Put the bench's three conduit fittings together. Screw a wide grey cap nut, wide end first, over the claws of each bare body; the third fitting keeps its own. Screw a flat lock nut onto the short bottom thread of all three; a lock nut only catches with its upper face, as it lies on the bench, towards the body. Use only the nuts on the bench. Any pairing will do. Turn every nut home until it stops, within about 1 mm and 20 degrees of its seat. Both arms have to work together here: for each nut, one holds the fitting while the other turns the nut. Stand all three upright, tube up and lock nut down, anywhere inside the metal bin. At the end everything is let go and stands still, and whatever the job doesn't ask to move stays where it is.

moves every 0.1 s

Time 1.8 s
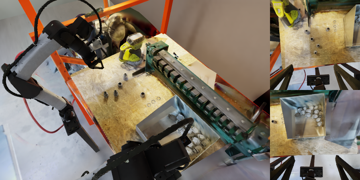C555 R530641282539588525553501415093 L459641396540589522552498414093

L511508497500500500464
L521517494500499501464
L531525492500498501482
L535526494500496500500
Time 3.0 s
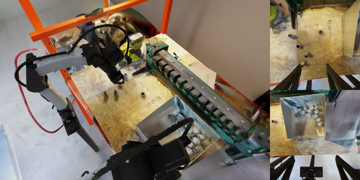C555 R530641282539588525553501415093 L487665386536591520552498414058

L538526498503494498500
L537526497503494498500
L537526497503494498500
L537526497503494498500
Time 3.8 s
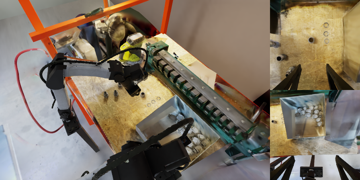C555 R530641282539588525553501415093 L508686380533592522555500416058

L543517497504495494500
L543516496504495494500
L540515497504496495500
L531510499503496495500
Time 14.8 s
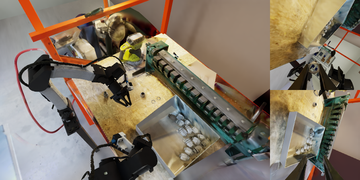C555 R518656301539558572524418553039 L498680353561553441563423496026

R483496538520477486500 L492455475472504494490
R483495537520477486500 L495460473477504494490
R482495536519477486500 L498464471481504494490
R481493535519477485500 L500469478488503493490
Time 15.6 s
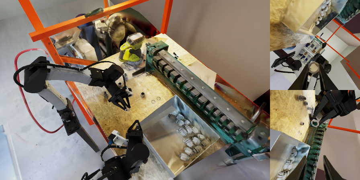C555 R508665322510525596488404526039 L497671344560533427563424517026

R479493530519477485500 L499483497499502494490
R483488520515483488500 L499485498499501494490
R484485518515484487500 L500489499500501496490
R483485517514484488500 L500495499
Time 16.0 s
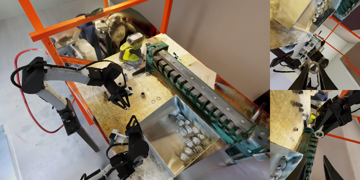C555 R505666330496513599476404512039 L497667343561529426559421517026

R483494517512484490500
R485496510509488493500
R487493508508490493500
R487493507507491494500
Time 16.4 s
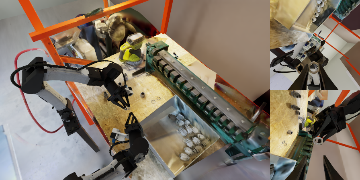C555 R503666334486506599468405502039 L497667343561529426559421517026

R488497509506491495500
R488499508505491496500
R489499508505491496500
R489498507505491496500
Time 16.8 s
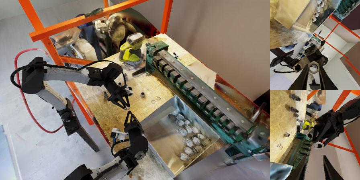C555 R501668336480503598465406496039 L497667343561529426559421517026

R490497507505492496500
R492494505504494497500
R494493503504496498500
R496493502503497499500
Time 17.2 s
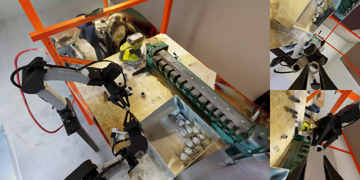C555 R500667337476501597463407492039 L497667343561529426559421517026

R496495502502497500500
R496497502
R496497502
R497498501
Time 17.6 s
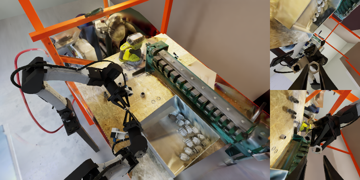C555 R499667337475500597464407490039 L497667343561530426559421517026

R499498501
R500498501
hold
hold
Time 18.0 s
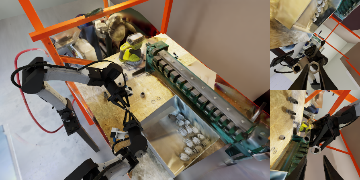C555 R498666338474500596464407490039 L497667343560530426559421517026

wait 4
L502500497
L503500495
L504500494
L505500494
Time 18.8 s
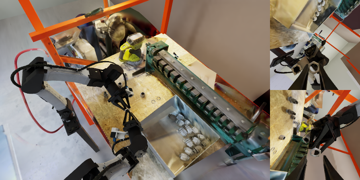C555 R498666338474500596464407490039 L497667341560530426559421515026

L505500494
L505501494
L504502496
L502503499
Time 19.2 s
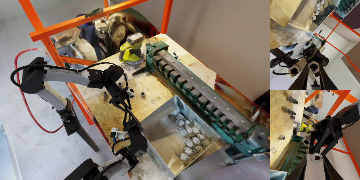C555 R498666338474500596464407490039 L499666339560530426558420515026

L501504501
L500505501
L499505501
L499505500
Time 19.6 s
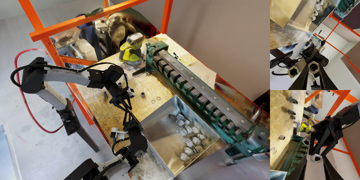C555 R498666338474500596464407490039 L499666339560530426558420515026

L498505500
L498504500
hold
hold
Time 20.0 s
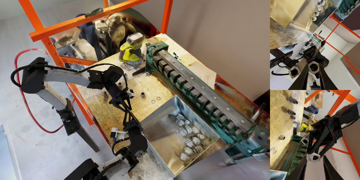C555 R498666338474500596464407490039 L499668339561530426559421517026

hold
R500500500500500499462
R500500500500501499462
R500499500500500499476
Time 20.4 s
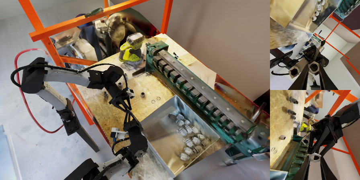C555 R499667338474500597464407490025 L499667339560529426559421517026

R500499500500500499476
R499499500500500499476
hold
hold
hold
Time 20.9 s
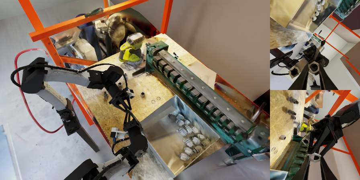C555 R499667338474500597464407491025 L499667339560529426559421517026

hold
hold
hold
L500500500500500500517
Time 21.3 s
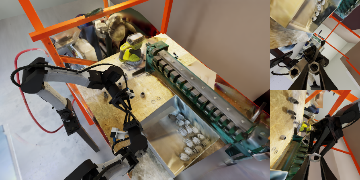C555 R499667338474501597464407491025 L499668339560529426559421517026

L500500500500500500517
L500500500500500500515
R502499499
R503500499
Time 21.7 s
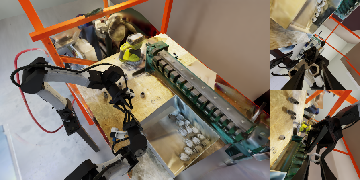C555 R498667338473500596462408490025 L499668339561530427559421517041

R502500499
R502500499 L497499506
R502500499 L494499514500500499500
L490502521505499498516
L488503526509498496516
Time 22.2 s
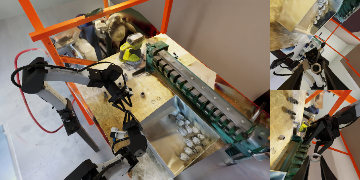C555 R498666338473500596463408490025 L498669343562532428560422517049

L484505524516497494509
L483505523521496493500
L482509523526494493500
L481517524527493495500
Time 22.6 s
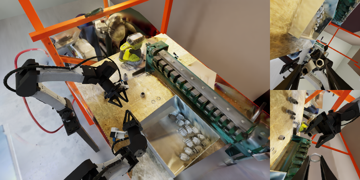C555 R498666338473500596463408490025 L492670350568540439553416504057

L481522526528493497500
L483522528529493498500
L483521529530493499500
L483520530530494499500
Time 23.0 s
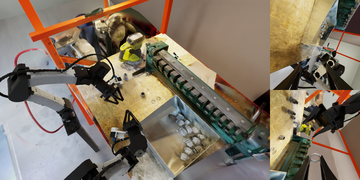C555 R498666338473500596463408490025 L486676357573553457552416485057

L482520530530494500500
L482520531530494501500
L482519530531495503500
L482518532531495503500
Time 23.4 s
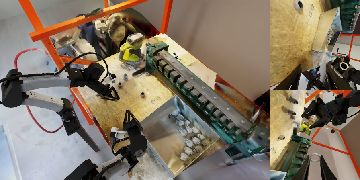C555 R498666338473500596463408490025 L480681364575562477553423465057

L482518532531495505500
L481518533531495506500
L481517533531496507500
L481517533530496508500
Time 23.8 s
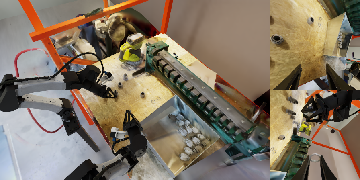C555 R498666338473500596463408490025 L474686371572569498558438448057

L480517533530496509500
L480516534530495510500
L481514534530496511500
L482511535531496511500
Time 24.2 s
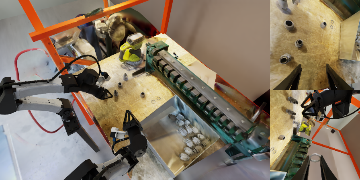C555 R498666338473500596463408490025 L467691377565575516565457438057

L484509534529497511500
L486506530527497510500
L490503527523498508500
L493502522519498506500
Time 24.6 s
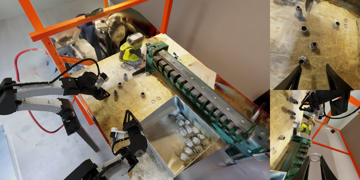C555 R498666338473500596463408490025 L461696385554576536571482431057

L495501519516498504500
L497500516513499503500
L499500514512499502500
L500499514511499502500
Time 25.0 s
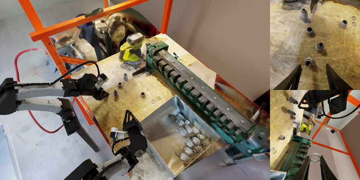C555 R498666338473500596463408490025 L459698388550575543572492431057

L500500513510499502500
L500500512509499502500
L501499510508499501500
L501497508506499500500
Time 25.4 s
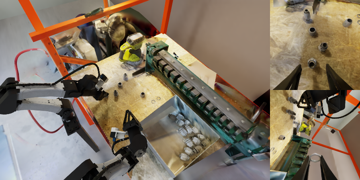C555 R498666338473500596463408490025 L458700389548574547572498430057

L503496507505499499500
L503495506504499499500
L503496506504499499500
L502496505503499499500
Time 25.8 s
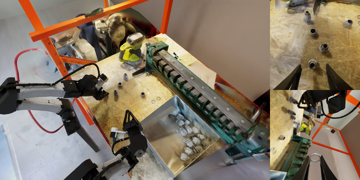C555 R498666338473500596463408490025 L458699390548573549572499431057

L502497504
L501498502
hold
hold
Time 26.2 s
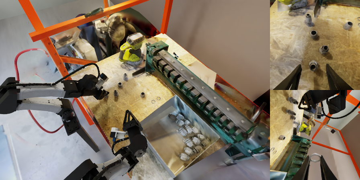C555 R498666338473500596463408490025 L459699391548572551573500431057

hold
hold
L500507500
L499514500
L499519500
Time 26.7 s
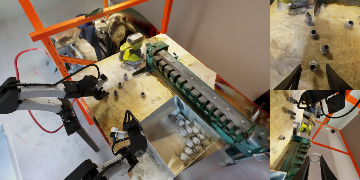C555 R498666338473500596463408490025 L458701391548572550573500431057

L500516501
L502511502
L504506503
L504504503501500497500
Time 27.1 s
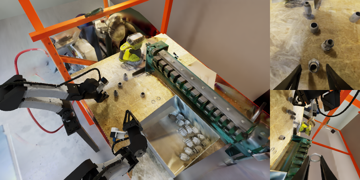C555 R498666338473500596463408490025 L458707390547573550572501431057

L504504502
L503506501
L502506501
L502505502
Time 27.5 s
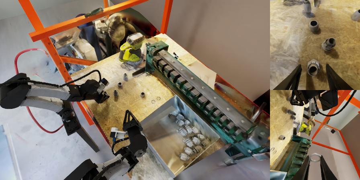C555 R498666338473500596463408490025 L458710390547573550572501431057

L502501502
L502499502
L502498501
hold
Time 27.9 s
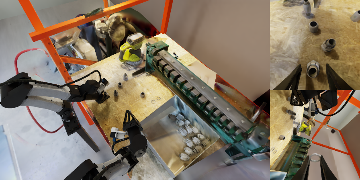C555 R498666338473500596463408490025 L459710391548572550572501431057

hold
hold
L500500500500500499460
L500500500500500500460
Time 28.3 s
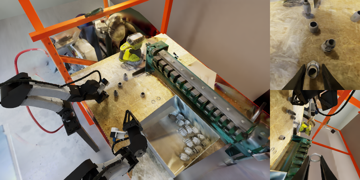C555 R498666338473500596463408490025 L459710391548572550572500431033

L500500500500500500461
L500500500500500500474
L500500500500500500474
L500500500500500500474
L501490498498500498490
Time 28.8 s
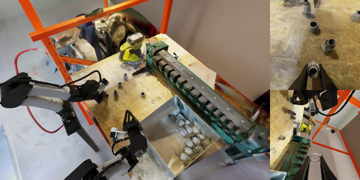C555 R498666338473500596463408490025 L459710391548572550572500431026

L503480496496499497490
L508473491491498492490
L514470487486497489490
L516476481481497487490
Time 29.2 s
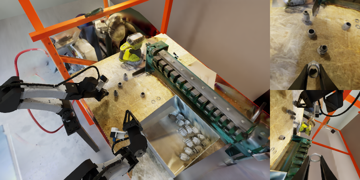C555 R498666338473500596463408490025 L461702389553570548573490432026

L516482477477496486490
L517483474475496485490
L519480473474496485490
L521477474474496484490
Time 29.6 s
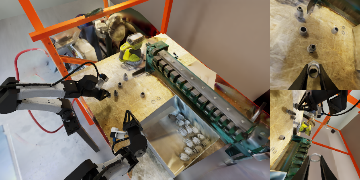C555 R498666338473500596463408490025 L465697384561571535573467440026

L522475474473496484490
L521475474473496485490
L521474473472497486490
L522473473472497487490
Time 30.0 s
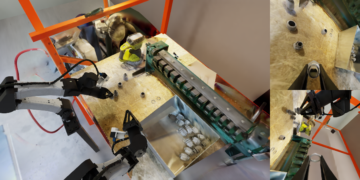C555 R498666338473500596463408490025 L471692378570568522569444454026

L522473473471497488490
L522475473470498490490
L521475473470498491490
L521474472469499492490
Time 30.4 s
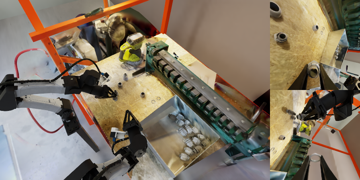C555 R498666338473500596463408490025 L477686372576565507564428473026

L521473471469500492490
L521472472469500493490
L520472472469500494490
L521470472469501495490
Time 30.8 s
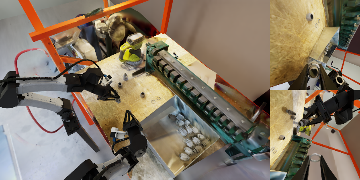C555 R498666338473500596463408490025 L481682366579561493561421493026

L522469472469501495490
L523468472469502496490
L522467472469502497490
L522466472470503498490
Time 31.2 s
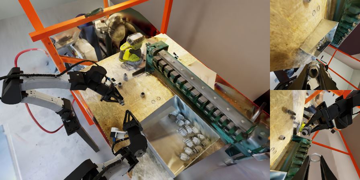C555 R498666338473500596463408490025 L488676359580555475559422518026

L521466471471503498490
L517472474478503498490
L512479479484502498490
L509482483489502498490
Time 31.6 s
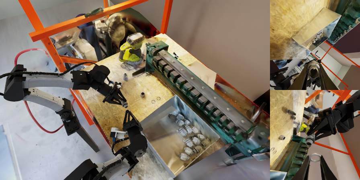C555 R498666338473500596463408490025 L492672353580549465559426532026

L508484486492502498490
L508485487493502498490
L508485487494502498490
L508485489495502498490
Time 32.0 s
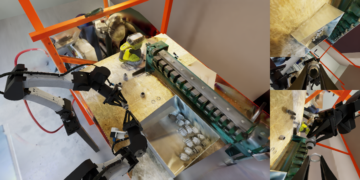C555 R498666338473500596463408490025 L493671350579548462560429536026

L507485492496501497490
L506486495497501497490
L505487496498501497490
L505488496498501498490
